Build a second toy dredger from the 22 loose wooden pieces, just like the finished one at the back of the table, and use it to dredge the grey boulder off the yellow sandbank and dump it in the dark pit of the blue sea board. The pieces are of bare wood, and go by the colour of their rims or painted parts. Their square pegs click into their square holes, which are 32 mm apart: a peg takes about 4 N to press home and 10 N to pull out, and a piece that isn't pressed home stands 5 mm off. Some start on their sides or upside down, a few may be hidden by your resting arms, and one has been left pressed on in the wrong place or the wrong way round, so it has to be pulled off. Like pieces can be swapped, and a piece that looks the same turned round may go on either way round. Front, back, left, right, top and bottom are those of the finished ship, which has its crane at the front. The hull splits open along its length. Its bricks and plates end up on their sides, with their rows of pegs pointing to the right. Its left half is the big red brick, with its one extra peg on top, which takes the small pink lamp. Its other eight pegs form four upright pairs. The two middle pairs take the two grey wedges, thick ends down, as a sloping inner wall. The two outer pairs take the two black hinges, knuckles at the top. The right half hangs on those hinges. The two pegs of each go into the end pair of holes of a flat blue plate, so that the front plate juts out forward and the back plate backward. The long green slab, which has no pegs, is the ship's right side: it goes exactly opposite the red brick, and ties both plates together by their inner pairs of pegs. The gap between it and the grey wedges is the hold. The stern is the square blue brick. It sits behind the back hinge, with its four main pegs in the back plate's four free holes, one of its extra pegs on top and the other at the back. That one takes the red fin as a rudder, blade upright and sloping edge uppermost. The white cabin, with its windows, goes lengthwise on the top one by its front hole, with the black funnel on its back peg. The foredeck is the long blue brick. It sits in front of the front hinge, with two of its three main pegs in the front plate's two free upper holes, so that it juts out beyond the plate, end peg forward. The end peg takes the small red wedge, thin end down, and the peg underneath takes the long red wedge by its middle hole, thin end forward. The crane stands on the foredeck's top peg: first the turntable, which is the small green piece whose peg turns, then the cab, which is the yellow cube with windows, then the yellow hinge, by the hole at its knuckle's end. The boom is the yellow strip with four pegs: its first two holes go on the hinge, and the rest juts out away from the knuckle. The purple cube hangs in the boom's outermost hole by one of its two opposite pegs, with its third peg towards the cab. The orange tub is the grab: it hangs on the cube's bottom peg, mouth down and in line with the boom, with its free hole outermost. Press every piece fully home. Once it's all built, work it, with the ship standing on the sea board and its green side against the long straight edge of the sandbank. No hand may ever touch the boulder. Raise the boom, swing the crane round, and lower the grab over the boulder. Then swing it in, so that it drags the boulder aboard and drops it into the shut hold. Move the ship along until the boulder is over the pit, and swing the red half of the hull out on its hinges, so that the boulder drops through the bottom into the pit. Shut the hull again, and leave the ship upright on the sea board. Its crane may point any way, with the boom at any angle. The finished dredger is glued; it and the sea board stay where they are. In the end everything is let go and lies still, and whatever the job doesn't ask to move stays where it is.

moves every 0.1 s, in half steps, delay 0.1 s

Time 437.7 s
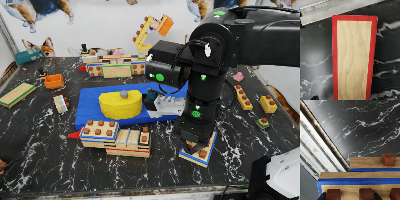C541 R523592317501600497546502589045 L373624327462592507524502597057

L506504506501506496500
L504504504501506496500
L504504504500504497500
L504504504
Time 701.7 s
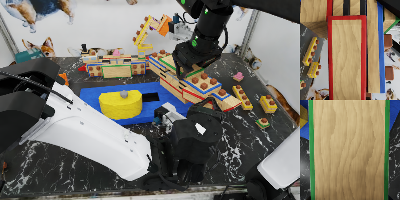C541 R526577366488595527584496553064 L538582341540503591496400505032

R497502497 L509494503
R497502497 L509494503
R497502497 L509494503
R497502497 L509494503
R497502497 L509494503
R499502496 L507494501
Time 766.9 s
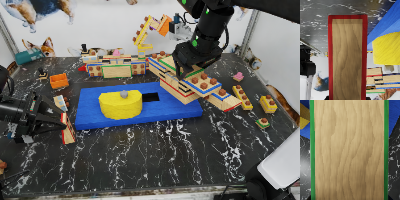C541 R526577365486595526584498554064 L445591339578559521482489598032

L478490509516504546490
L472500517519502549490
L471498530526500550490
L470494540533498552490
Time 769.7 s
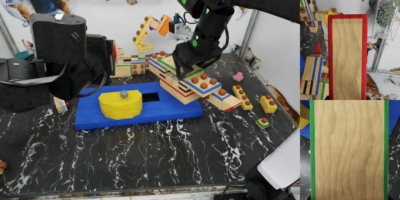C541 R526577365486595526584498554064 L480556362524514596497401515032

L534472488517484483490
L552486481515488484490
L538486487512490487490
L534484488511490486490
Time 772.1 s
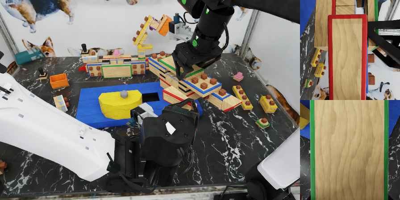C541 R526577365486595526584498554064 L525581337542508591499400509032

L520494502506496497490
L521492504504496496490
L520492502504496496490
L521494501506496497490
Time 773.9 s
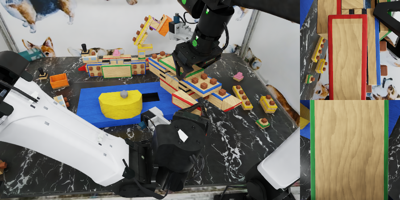C541 R526577365486595526584498554064 L530582336543506590498400508032

L496496504
L496498504
L496498504
L497500503
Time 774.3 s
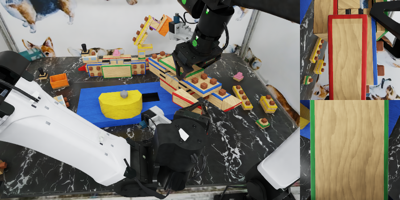C541 R526577365486595526584498554064 L530582337542506590498400507032

L496500504
L496500504
L497500503
L497500503
L497500503
L497500503
L496500504
L497500503
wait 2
L497502503
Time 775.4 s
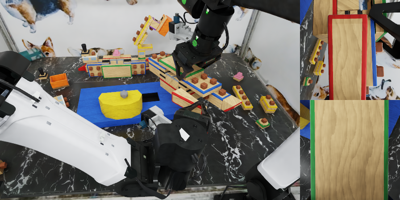C541 R526577365486595526584498554064 L530582337542506591498400507032

L497502503
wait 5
L514506497494502500490
L527510492492504500490
L527510492492504500490
L525508500493502502490
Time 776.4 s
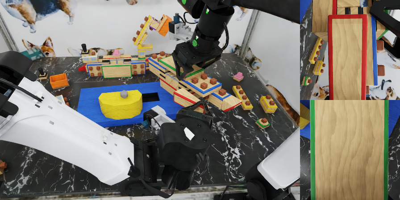C541 R526577365486595526584498554064 L533582337541507591497400509032

L524510504494502503490
L526506508496504501490
L519508507
L511502508
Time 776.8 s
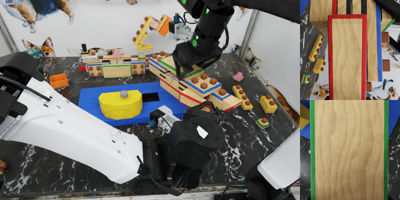C541 R526577365486595526584498554064 L536582337542508591498400510032

L507496515
L509494520
L512494520
L513496512
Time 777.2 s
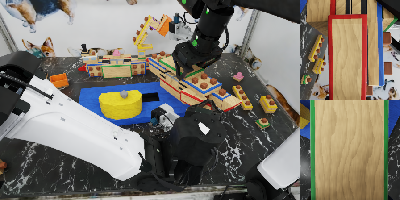C541 R526577366486595526584498554064 L536582339542508590498401510032

L511500508
L509500506
L506500506
L504500504
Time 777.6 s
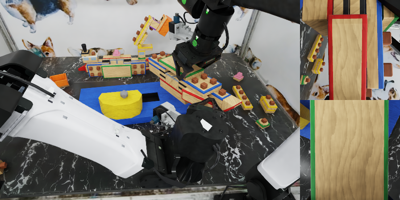C541 R526577366486595526584498554064 L537582339542509590498401510032

L504500504
L504500504
L504500504
L504500504
L504500504
L503498503
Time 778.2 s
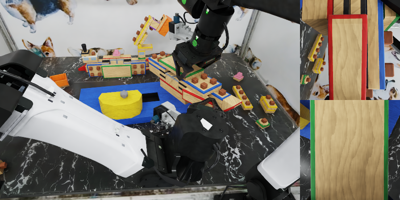C541 R526577366486595526584498554064 L537582340543509590499401511032

hold
hold
hold
hold
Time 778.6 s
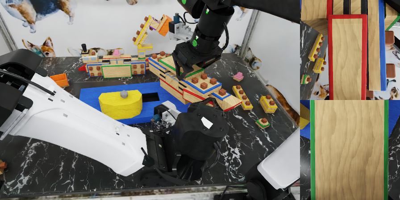C541 R526577366486595526584498554064 L538582340543510590499401511032

L499498501
L496498504499498499490
L496498504
L496496501
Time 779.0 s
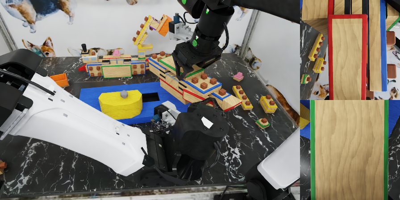C541 R526577366486595526584498554064 L538582340543510590499401512032

L497496500
L497494500
L497494500
L497494500
L497494500
L497494500
L497494500
L497494500
L497494500
L497494500
L497494500
L497494500
L497494500
L497494500
L497494500
L497494500
L497494500
L497494500
L500496500
L500496500
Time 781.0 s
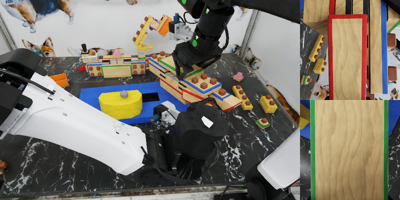C541 R526577366486595526584498554064 L537582340543510590499401512032

hold
hold
hold
L501498499
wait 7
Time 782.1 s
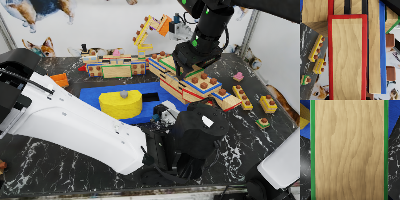C541 R526577366486595526584498554064 L537582340542510590499401512032

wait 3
L503498503
L506498503499498499490
L507500504
L507500504
L507500504
L507500504
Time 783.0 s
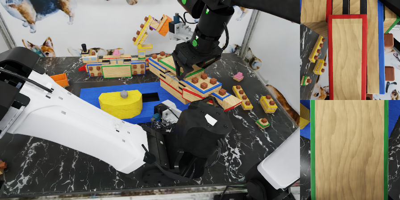C541 R526577366486595527584498554064 L538582341542511590500401512032

L510500504
L513500507
L514498508
L516498510
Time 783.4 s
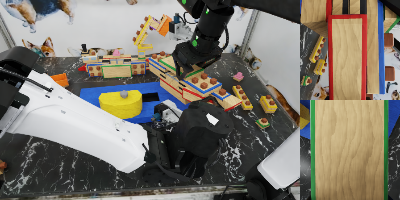C541 R526577366486595527584497554064 L538582341541512590501401513032

L516498510
L514498508503502494490
L514498508503502494490
L514498508503502494490
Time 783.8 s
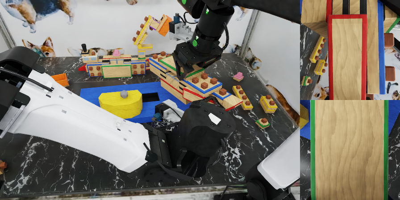C541 R526577366487595527584497553064 L538582341541512590501401513032

L514498508503502494490
L514498508503502494490
L514498508503502494490
L510500507
L509498506
R496500499 L506498503
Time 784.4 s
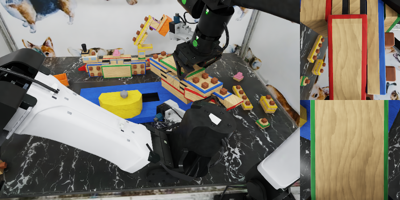C541 R527577366488595527584495554064 L539581341541510591498401512032

R494500497 L504498504
R494500497 L504500504
R494500497 L504500504
R494500497 L504500504
R494500497 L504500504
R494500497 L504500504
R480502486492500509490 L517492503500508497490
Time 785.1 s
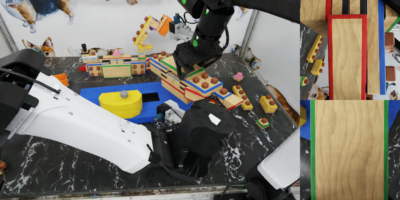C541 R527577366488595528584495554064 L539581341541510591498401512032

R466502475486498517490 L531486502498514493490
R456502465481498523490 L540482499498518490490
R444504454475498529490 L547478498498522487490
R435504446471498533490 L548480491498528487490
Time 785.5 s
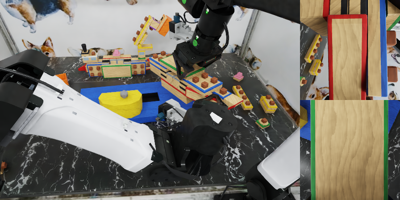C541 R526577366487595527584497554064 L541581342541509591496401512032

R427504435465498536490 L552478486498532487490
R434504436463502539490 L551482485500528486490
R437504436458506540490 L551484485503526483490
R435502432457500545490 L548482485505530483490
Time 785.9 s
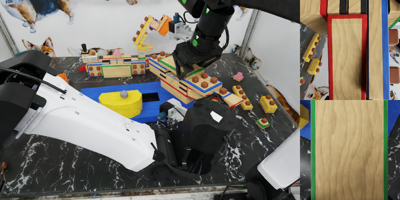C541 R527577366487595527584497554064 L541581343542508591495401511032

R429500429456494546490 L542482482507536484490
R421500429461490543490 L536480482503538489490
R415500429465484539490 L534478482500540492490
R413502432471484533490 L535476481494538497490
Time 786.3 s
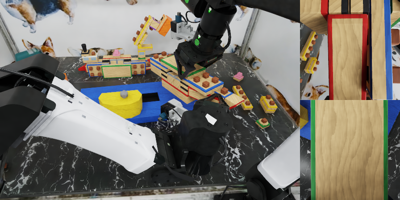C541 R527577366486595526584498554064 L542581343544505590493401509032

R411502437475488529490 L535474481490534502490
R420504442476498527490 L539476482487530504490
R426506448478506526490 L545478482486524506490
R434506450474514527490 L549482484489520503490
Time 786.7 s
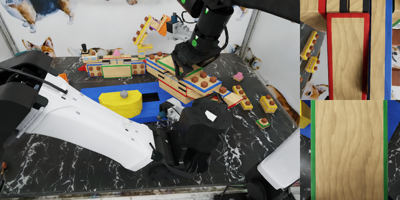C541 R525577366486595527581495558064 L541580343543508590493401513032

R440506450471520530490 L551488485492518503490
R444506449465524536490 L551492485499518499490
R445504447461526540490 L548494488504518496490
R442504444458522543490 L542494488508524494490
